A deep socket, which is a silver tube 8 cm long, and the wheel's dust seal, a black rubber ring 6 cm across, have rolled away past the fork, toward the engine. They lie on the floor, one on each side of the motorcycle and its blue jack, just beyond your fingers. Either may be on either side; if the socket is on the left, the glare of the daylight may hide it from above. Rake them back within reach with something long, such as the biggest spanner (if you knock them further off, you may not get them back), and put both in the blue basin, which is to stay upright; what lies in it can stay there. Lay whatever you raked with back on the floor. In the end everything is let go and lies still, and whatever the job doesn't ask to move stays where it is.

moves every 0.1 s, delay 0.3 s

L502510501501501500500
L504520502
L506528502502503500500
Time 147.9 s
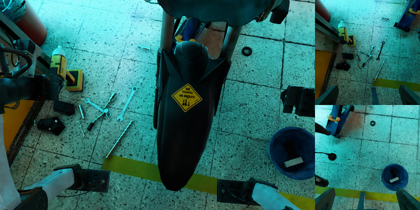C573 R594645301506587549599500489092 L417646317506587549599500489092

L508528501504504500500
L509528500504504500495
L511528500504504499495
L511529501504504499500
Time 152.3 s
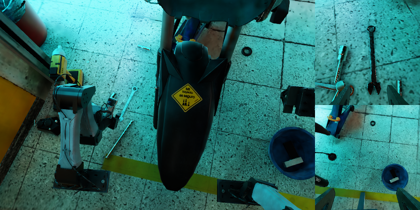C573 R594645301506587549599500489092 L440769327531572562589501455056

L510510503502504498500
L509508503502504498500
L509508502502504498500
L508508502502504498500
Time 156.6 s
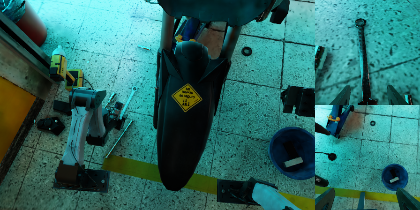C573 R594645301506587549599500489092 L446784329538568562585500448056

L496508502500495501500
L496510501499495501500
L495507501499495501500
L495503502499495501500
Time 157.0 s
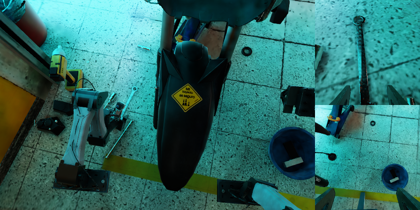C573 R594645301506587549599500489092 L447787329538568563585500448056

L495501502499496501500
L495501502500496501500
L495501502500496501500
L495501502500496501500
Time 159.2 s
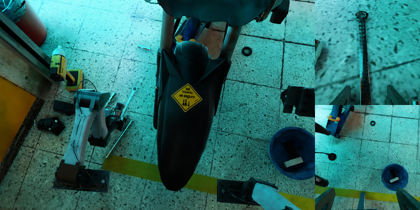C573 R594645301506587549599500489092 L446789329536569564587500451056

L499507500
L499507500499500500460
L499506498499500500460
L499506496498500500466
L499506495498500500484
L499506494498500500486
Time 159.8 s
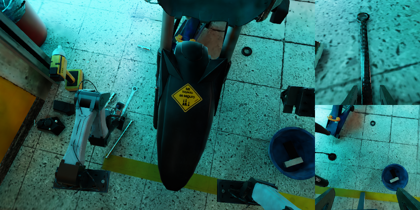C573 R594645301506587549599500489092 L446789330535567565588501452026

L499506494498500500486
L499506494497500500486
L499506494
L500499501500500500490
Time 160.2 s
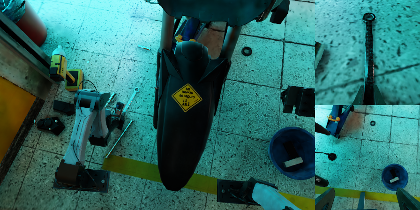C573 R594645301506587549599500489092 L446789331535567565588501452015

L501491508502500499490
L501479508
L502468509503500498490
L503458514502500495490
L505455522501499492490
L510459529497499488490
L512463534493498484490
L513466539491497481490
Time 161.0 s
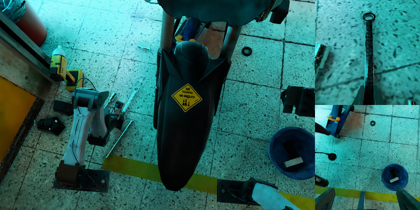C573 R594645301506587549599500489092 L446784331535568564588499452015

L515466544491496479490
L517464549493495477490
L518463548493494477490
L517463547492494476490
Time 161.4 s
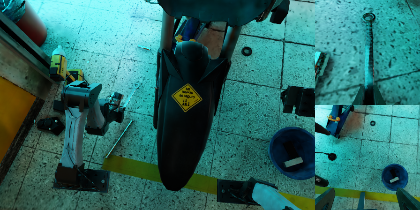C573 R594645301506587549599500489092 L449779336540575554589483458015

L517463546492494476490
L516460548492493476490
L516459548492492475490
L516457549493492475490
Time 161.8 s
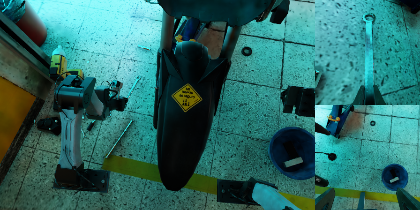C573 R594645301506587549599500489092 L453775346549575545587461470015

L515457549493491475490
L515459546492491475490
L514463542490491475490
L513467539489490475490
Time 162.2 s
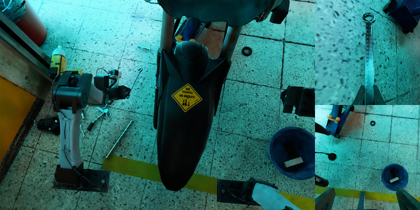C573 R594645301506587549599500489092 L457772356557571541581444484015

L512473535488490475490
L511479531486490475490
L511483528485490475490
L510481529485489475490
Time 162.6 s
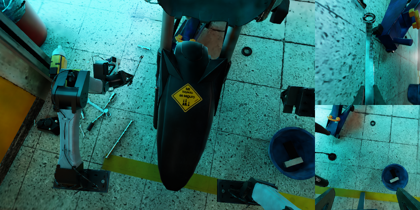C573 R594645301506587549599500489092 L462761372567561543567426501015

L510479530486489475490
L510477532487488475490
L511476533488488475490
L512477532487488475490
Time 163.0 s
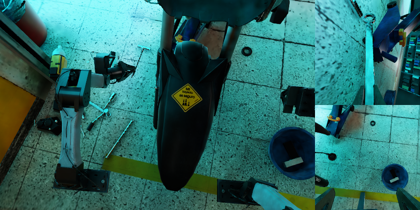C573 R594645301506587549599500489092 L466758381573553544549415520015

L511479531487489476490
L508484521490493482490
L510493516493496487490
L511499515496498490490
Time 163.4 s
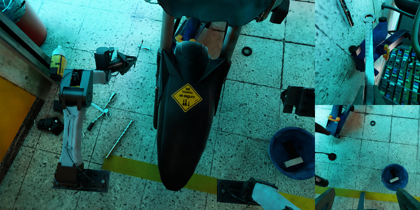C573 R594645301506587549599500489092 L468753392575541552525410536015

L511502515498499492490
L509500511499500494490
L506499510501500497490
L505496511503501498490
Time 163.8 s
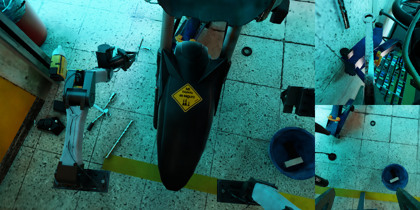C573 R594645301506587549599500489092 L470753398576537554511412545015

L504497511503501499490
L504500509503501499490
L504501507
L504503507
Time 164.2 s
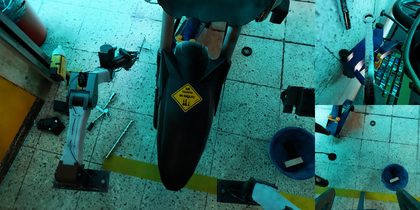C573 R594645301506587549599500489092 L471756400576535554507412547015

L504500506
L504496506
L503493505
L503492505
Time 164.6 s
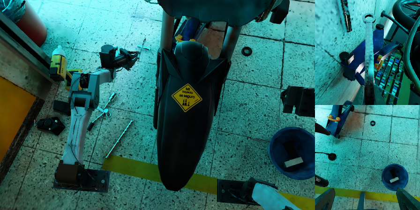C573 R594645301506587549599500489092 L472758401576535555507412547015

L503492505
L503492505
L503493504
L502493504
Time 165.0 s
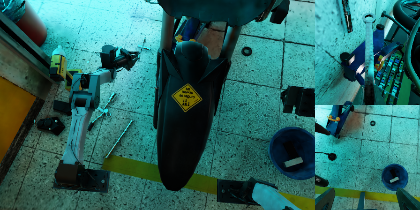C573 R594645301506587549599500489092 L472759402576535555507412547015

L502493504
L502493504
L502493504
L502493504
L502494503
L502496502
L502498500
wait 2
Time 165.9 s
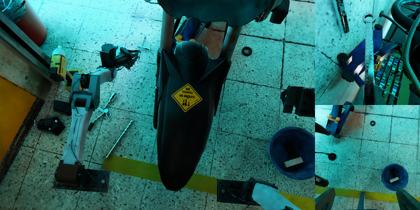C573 R594645301506587549599500489092 L472757403576534555507411546015

L502500499
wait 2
R498510503501496500500 L504507500500500501490
R495520506502493500500 L507515502500499501490
R492529507502489500500 L507522502499498502490
R489530507503486501500 L505526501498498502490
R487530507503484501495 L501524501499498501490
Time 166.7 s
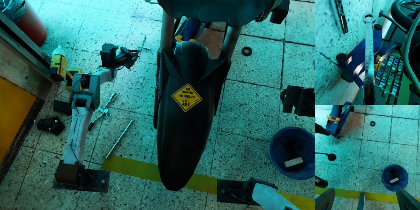C573 R594647302506587550599499490092 L473758403576533555507411545015

R486530507503483501495 L498519503
R486530507504483501495 L497515503
R486530508504483501500 L497513503
R486530507504483502500 L497508503
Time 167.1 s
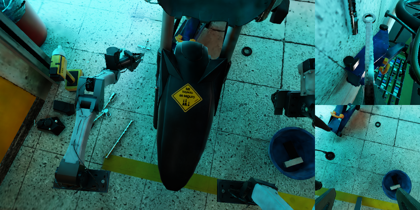C573 R593658305500586552600499501089 L476766403576535555508412546015

R486530507504484502500 L497503503
R486530507504484502500 L493500493498498501490
R486530507504484502500 L489497483498498501490
R486531508504483503494 L485496475496498501490
